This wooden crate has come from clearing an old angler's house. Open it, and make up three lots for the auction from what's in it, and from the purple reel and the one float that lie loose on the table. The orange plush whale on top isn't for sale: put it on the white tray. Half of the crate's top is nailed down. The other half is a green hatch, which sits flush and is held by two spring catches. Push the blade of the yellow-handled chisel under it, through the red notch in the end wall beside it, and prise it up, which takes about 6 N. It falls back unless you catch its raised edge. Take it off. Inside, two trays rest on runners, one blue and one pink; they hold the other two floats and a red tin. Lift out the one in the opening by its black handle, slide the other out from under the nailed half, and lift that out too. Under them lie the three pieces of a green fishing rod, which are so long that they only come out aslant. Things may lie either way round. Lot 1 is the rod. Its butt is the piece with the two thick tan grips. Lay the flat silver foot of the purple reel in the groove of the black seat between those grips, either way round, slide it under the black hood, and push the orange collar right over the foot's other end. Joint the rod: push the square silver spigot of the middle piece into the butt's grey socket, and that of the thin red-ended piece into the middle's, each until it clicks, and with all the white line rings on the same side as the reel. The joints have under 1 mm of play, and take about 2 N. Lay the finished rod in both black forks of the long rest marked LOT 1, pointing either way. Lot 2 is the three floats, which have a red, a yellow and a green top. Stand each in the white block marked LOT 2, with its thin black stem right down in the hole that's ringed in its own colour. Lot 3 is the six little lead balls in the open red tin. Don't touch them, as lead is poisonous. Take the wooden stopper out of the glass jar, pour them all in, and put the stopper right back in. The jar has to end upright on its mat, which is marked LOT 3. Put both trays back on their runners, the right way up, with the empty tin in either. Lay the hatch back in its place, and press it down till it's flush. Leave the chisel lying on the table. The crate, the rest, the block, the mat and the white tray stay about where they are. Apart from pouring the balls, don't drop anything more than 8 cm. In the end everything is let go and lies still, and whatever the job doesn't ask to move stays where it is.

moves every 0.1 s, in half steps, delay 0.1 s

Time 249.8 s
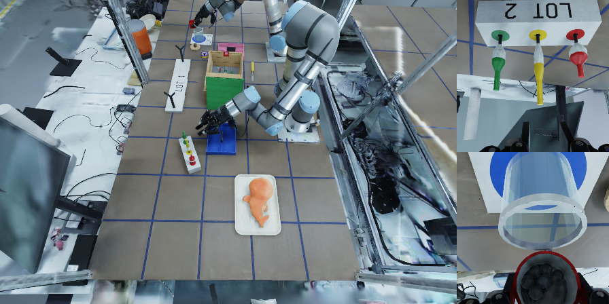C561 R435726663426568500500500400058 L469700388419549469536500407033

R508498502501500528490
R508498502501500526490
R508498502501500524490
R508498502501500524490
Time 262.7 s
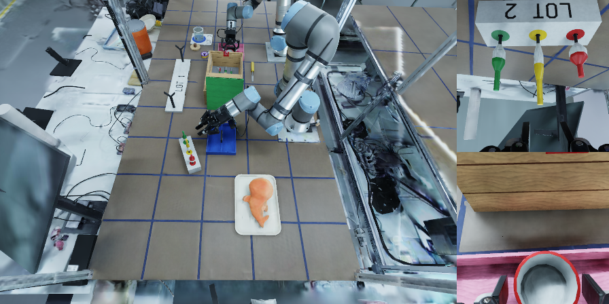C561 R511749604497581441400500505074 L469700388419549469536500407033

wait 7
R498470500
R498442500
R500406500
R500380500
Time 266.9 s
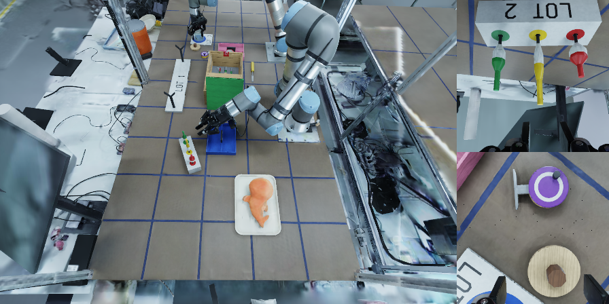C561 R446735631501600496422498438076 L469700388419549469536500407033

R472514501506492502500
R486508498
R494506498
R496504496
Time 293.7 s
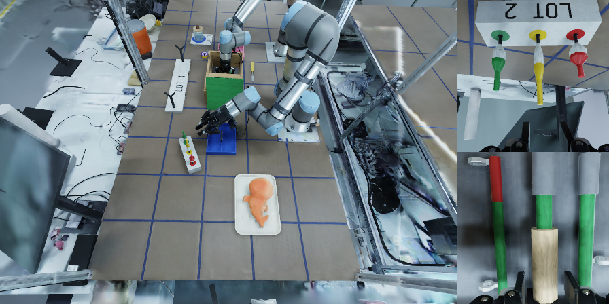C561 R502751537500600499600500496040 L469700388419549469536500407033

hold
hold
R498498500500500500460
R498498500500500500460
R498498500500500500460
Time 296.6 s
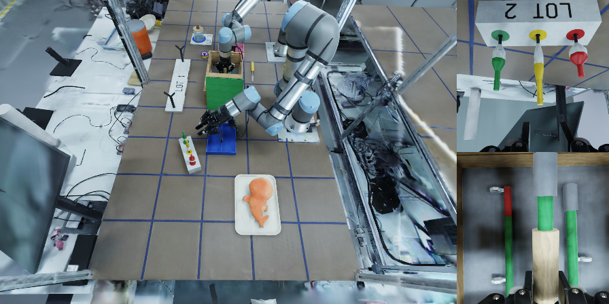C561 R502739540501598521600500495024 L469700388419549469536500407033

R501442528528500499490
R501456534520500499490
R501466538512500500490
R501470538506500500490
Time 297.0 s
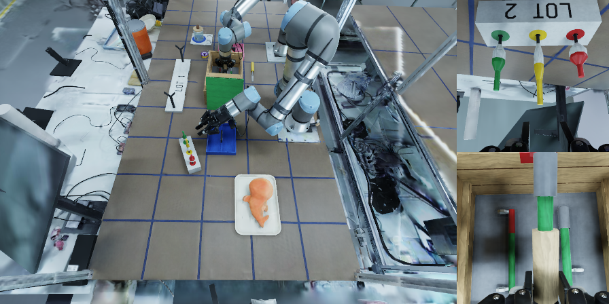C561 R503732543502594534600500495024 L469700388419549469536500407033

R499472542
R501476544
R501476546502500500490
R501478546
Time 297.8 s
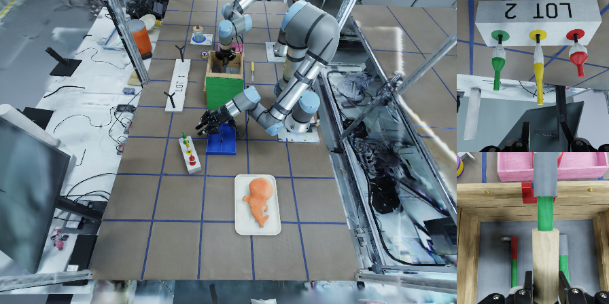C561 R503726553502593536600500495024 L469700388419549469536500407033

R501478544
R501478544502500500490
R501478544
R501478544
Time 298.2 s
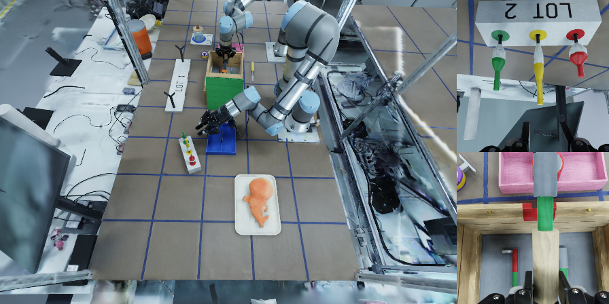C561 R503723558502593537600500495024 L469700388419549469536500407033

R501478546
R501478546502500500490
R501480542
R501468548
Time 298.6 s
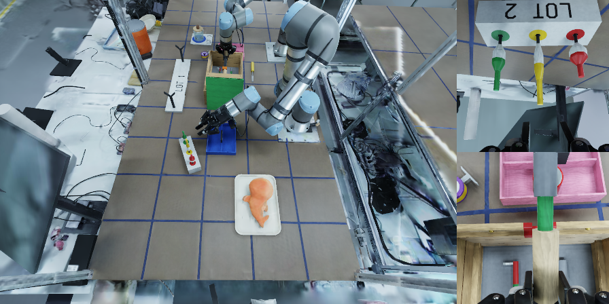C561 R503721563502593537600500496024 L469700388419549469536500407033

R501454556496500500490
R502428558488500502490
R502406558480500503490
R503384556472500503490
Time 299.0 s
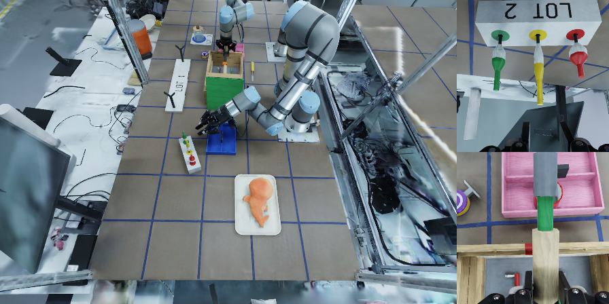C561 R503715569502593536600500496024 L469700388419549469536500407033

R503368556466500503490
R503394542472500501490
R501424528480500503490
R500454516488500500490
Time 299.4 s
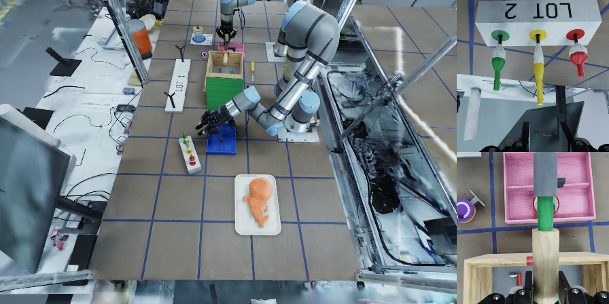C561 R504702576501597524600500496024 L469700388419549469536500407033

R498476508494500500490
R498488504
R498494502
hold
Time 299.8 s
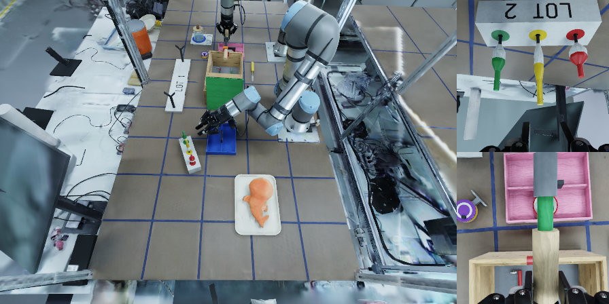C561 R504698577501598521600500496024 L469700388419549469536500407033

hold
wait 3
R498502496500500502490
R490504488496498504490
R475506477492498508490
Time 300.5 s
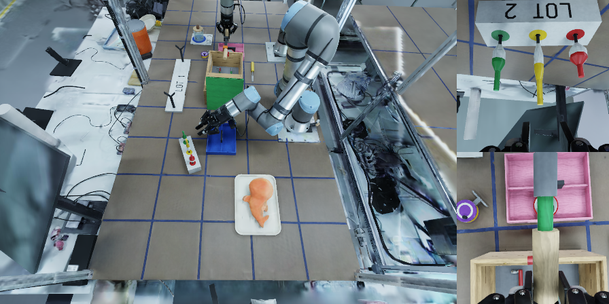C561 R504697577501598520600500496024 L469700388419549469536500407033

R461512461486496512490
R444516443482494516490
R428516426477492521490
R414516408473490525490
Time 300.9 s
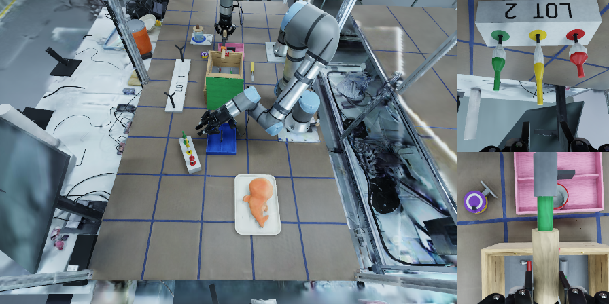C561 R499698573496599516600505497024 L469700388419549469536500407033

R401512393467486531490
R391506379463484535490
R382498365459480539490
R380490353455476543490
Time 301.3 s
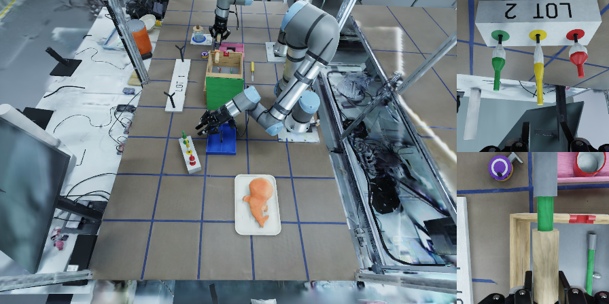C561 R488699561483599502599517500024 L469700388419549469536500407033

R380478343453474547490
R384468337451470549490
R391456331451466553490
R403446329451462555490
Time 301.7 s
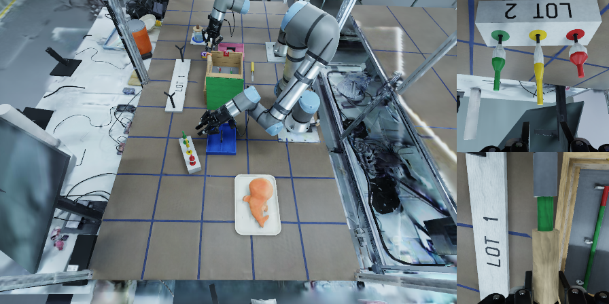C561 R473697543466592481593536505024 L469700388419549469536500407033

R417436328452460557490
R433426332452458559490
R454420335454456561490
R474416343456454563490
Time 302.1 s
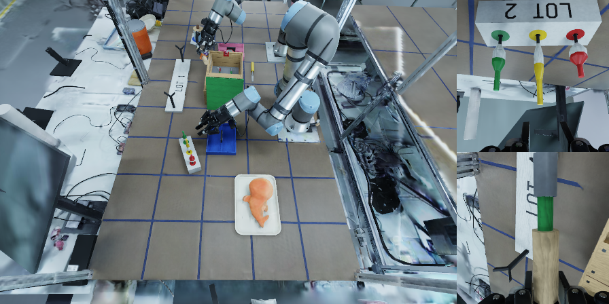C561 R462690523450575457581558509024 L469700388419549469536500407033

R496414350458452565490
R516414362460450565490
R535418371464450563490
R553424385466452563490
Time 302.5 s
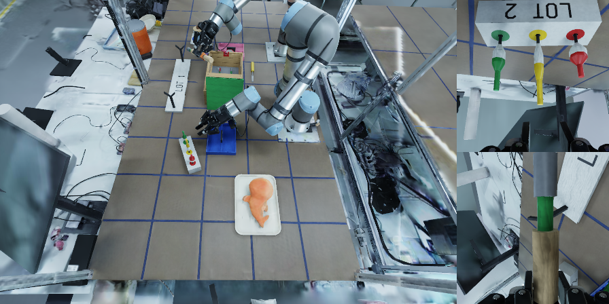C561 R459679504444551435560579510024 L469700388419549469536500407033

R567432396470454561490
R580440410472456559490
R586450422476458557490
R590460434479460555490
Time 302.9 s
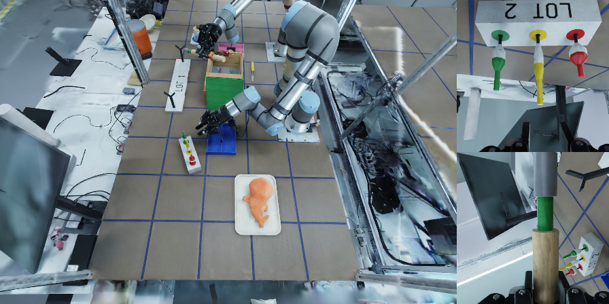C561 R466670491448527419536593508024 L469700388419549469536500407033

R593470444481464551490
R589478454485468546490
R583486462487472540490
R573492470489476534490
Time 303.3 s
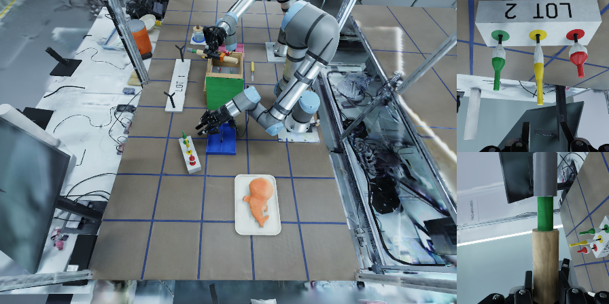C561 R477666484458509410514599504024 L469700388419549469536500407033

R559496476493480526490
R544498485494486518490
R528500489496490512490
R516502494498494506490
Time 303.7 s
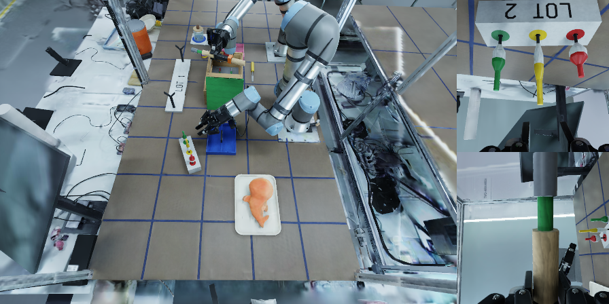C561 R484665481465501406502600500024 L469700388419549469536500407033

R510502496
R506502498
R504502498
R502504498
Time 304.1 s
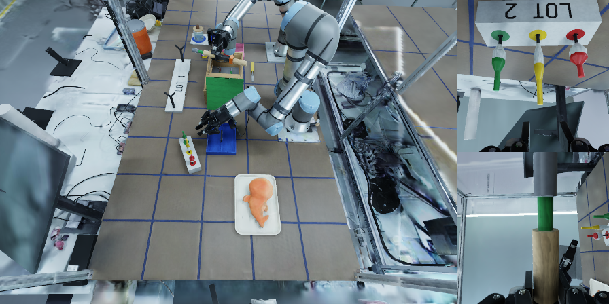C561 R486664481466500406500600500024 L469700388419549469536500407033

hold
hold
hold
hold
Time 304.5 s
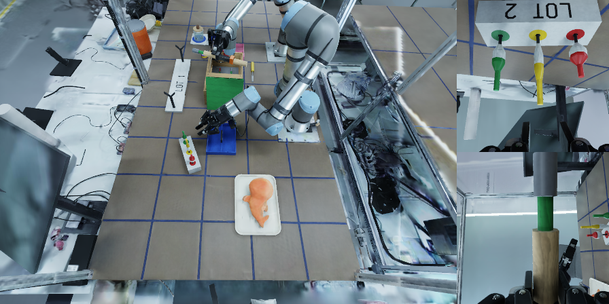C561 R486665481467500406500600500024 L469700388419549469536500407033

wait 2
L500494500496512496500
L500490500492522490500
L500482502486536484500
L500478502483546480500
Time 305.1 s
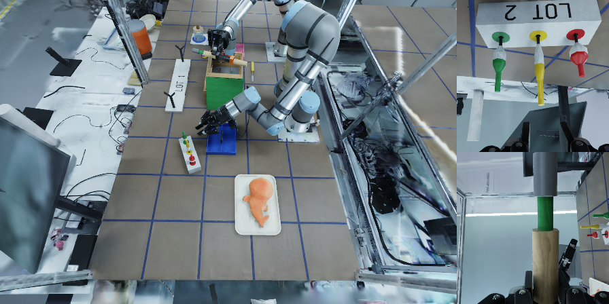C561 R486665481467500406500600500024 L469700388419551472532498405033

L500474502481552476500
L502474502479556477500
L502472502479556475500
L502472502479558475500
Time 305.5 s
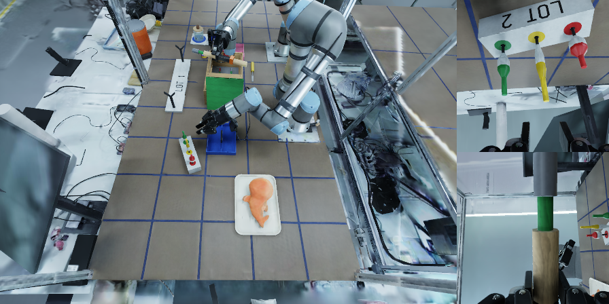C561 R486665481467500406500600500024 L469697388419557484511489401033

L502470502479558475500
L502470502479558475500
L502470504479558477500
L502470504479558477500
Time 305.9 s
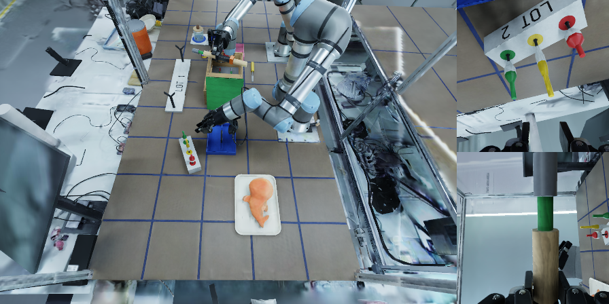C561 R486665481467500406500600500024 L469694388424565498486480403033

L502470504481560478500
L504470502481560478500
L504470502481562480500
L504470502483562480500
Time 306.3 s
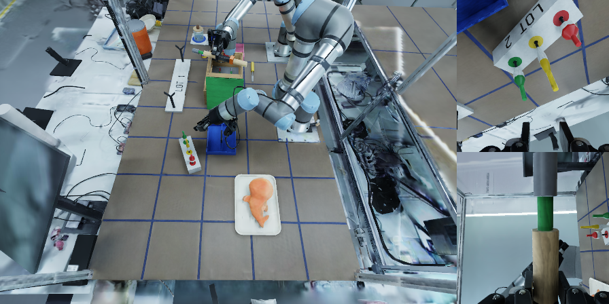C561 R486665481467500406500600500024 L469691389432572510460475412033

L504468504484562482500
L504470504486564484500
L504470504488564486500
L502470504490566490500
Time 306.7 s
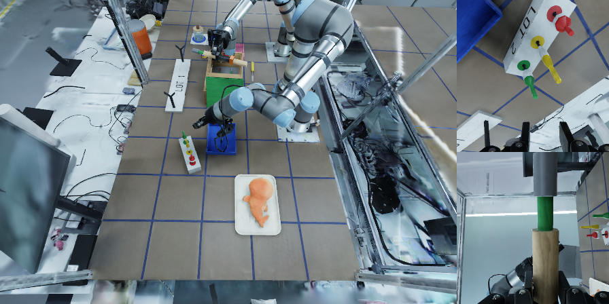C561 R486665481467500406500600500024 L469687389442578522437474427033

L502470504492566492500
L502470504494566494500
L502468504496566496500
L502468504498566498500
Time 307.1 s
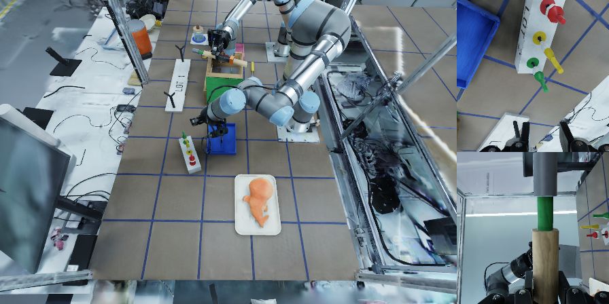C561 R486665481467500406500600500024 L470684389453582533419474448033

L502468504500568500500
L502470504502568502500
L502470504506568504500
L504470504508566506500
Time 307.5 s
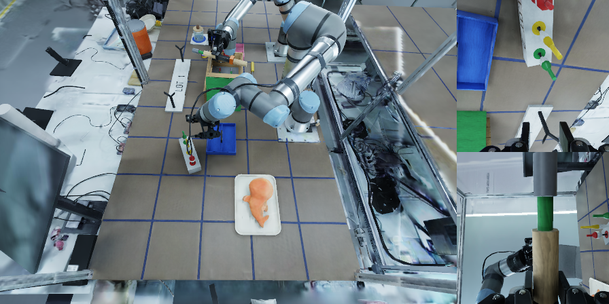C561 R486665481467500406500600500024 L470680389464582545407474473033

L504470504510566508500
L504470504512566508500
L504470504514566508500
L502470504514566508500
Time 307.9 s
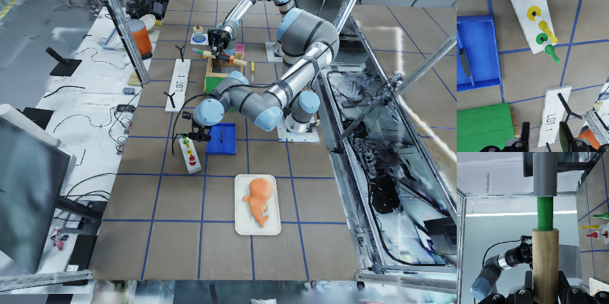C561 R486665481467500406500600500024 L470676390476579556404472498033

L502470504516564510500
L502470504516564510500
L504470502516564510500
L504470502516564510500
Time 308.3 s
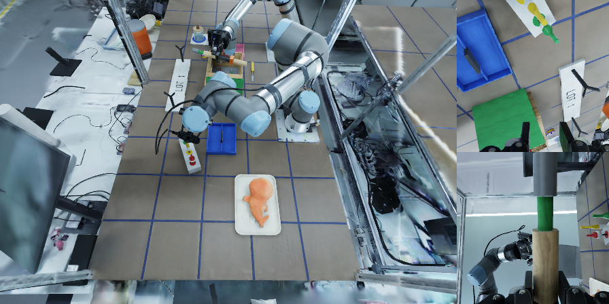C561 R486665481467500406500600500024 L471673390490575566408468522033

L504472502516562510500
L504474502514560508500
L504482502510544506500
L502488502508530504500
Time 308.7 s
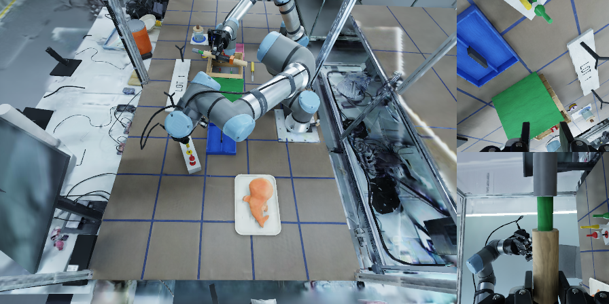C561 R486665481467500406500600500024 L471669390505570571418463543033

L502494502504516502500
L500498502502508502500
hold
hold
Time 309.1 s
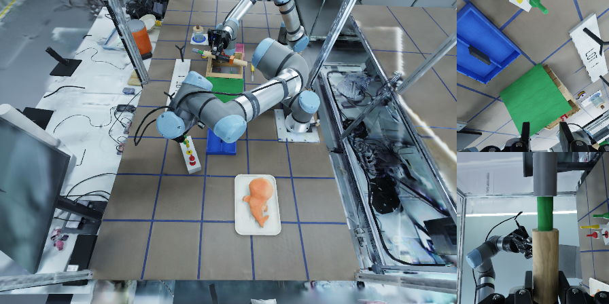C561 R486665481467500406500600500024 L471668390511569572422461549033

hold
L500500504502502500500
L498502518506506502500
L497502538512512508500
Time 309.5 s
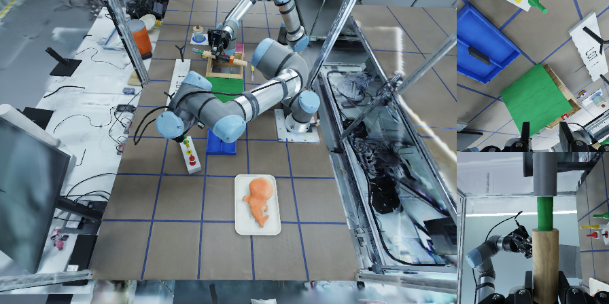C561 R486665481467500406500600500024 L471668390511569572423460550033

L494504564518520512500
L492504590526528517500
L491506614535536523500
L492504636543540529500
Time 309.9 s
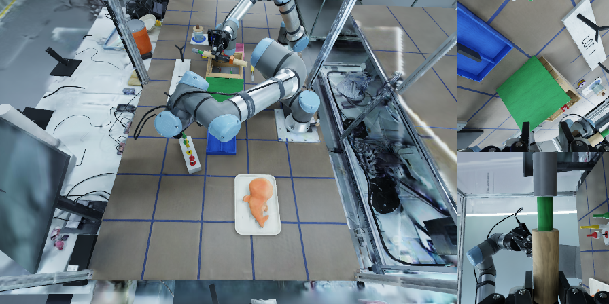C561 R486665481467500406500600500024 L471668397514564575429453553033

L492502654549544533500
L494498668555544537500
L497496678559544540500
L499492682561542542500
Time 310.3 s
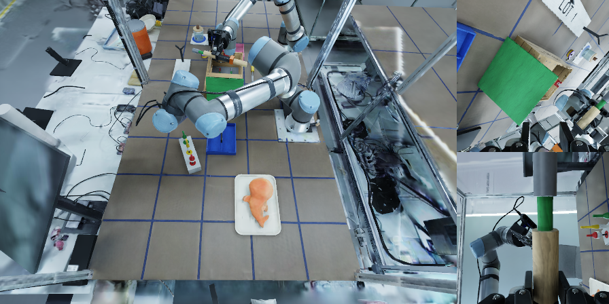C561 R486665481467500406500600500024 L470669415521551583447434553033

L501490684563538544500
L503488684563534544500
L505486680563528542500
L505486672561522540500
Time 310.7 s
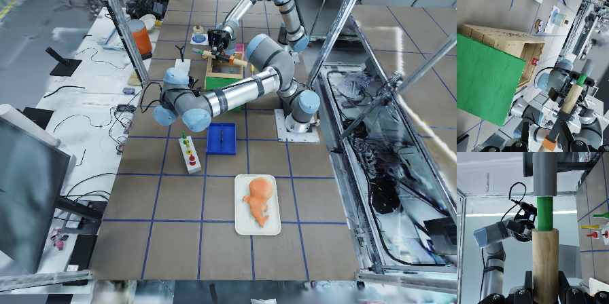C561 R486665481467500406500600500024 L470667437528532590469414541033

L506486662557518538500
L506486650553514535500
L506488636547510533500
L505490620541506527500
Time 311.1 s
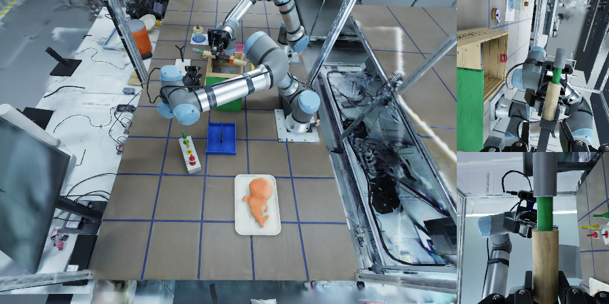C561 R486665481467500406500600500024 L470666457533515593487403520033

L505492602535504523500
L504494582528502517500
L504496558520500513500
L503498536512500508500
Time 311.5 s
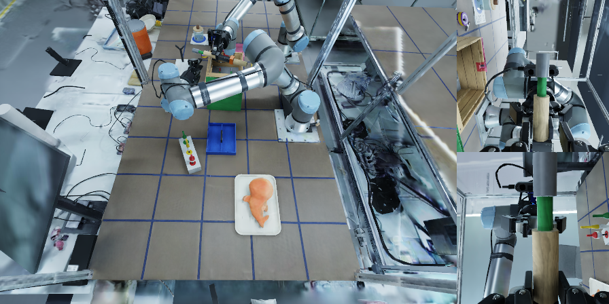C561 R486665481467500406500600500024 L471664470534504594498400505033

L503500520508500504500
L502500510
L500500506
hold
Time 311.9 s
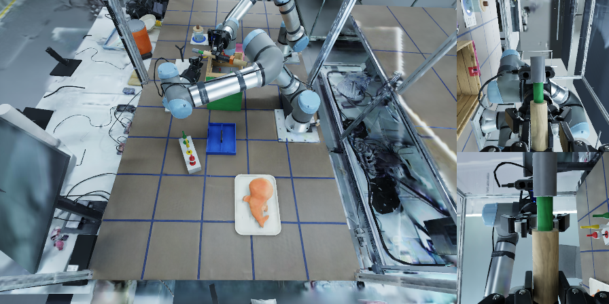C561 R486665481467500406500600500024 L471664473534501594501400500033

hold
hold
hold
hold
L504502510498500500513
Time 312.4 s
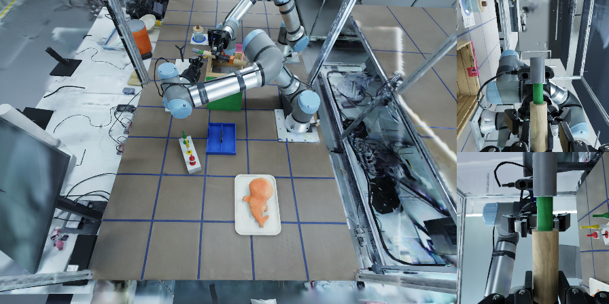C561 R486665481467500406500600500024 L471664474534500594500400500033

L509502520498500500513
L513504530496500500513
L515500536496500500513
L515500536496502500506
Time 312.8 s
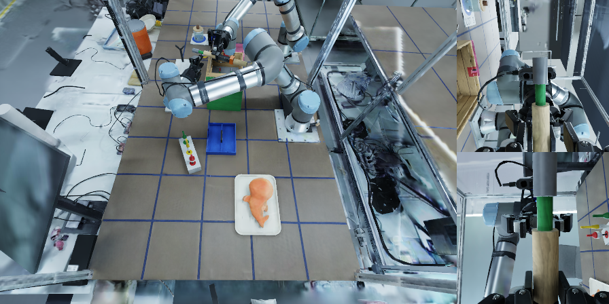C561 R486665481467500406500600500024 L472665476534500594500400500043

L513500532
L511500528
L511500526
L511500524
